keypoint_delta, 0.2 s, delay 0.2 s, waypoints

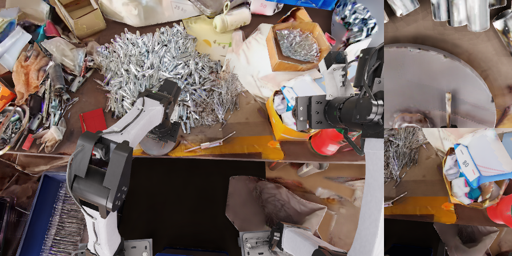R 278 525 263, -1 88 48, 100 -2 5, 92. L -92 818 306, 0 100 -1, 96 0 -27, 3. Camera 841, 0 92 39, 100 0 0

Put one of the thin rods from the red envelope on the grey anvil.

R500500500 L502485499500500514509500511
